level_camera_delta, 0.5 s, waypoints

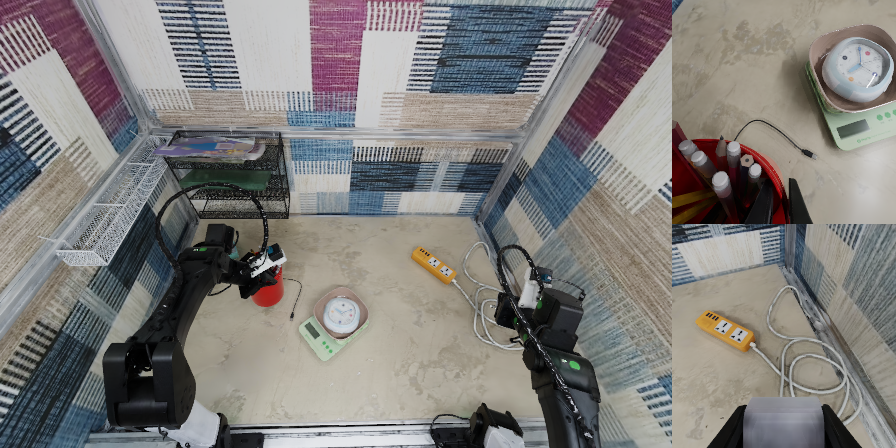R 444 636 339, 27 54 80, 95 0 -32, 49. L -157 695 421, 61 74 28, 38 4 -92, 10. Camera 872, 2 74 67, 100 -2 0

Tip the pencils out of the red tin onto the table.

R500500500500500500458 L443515403490540494490
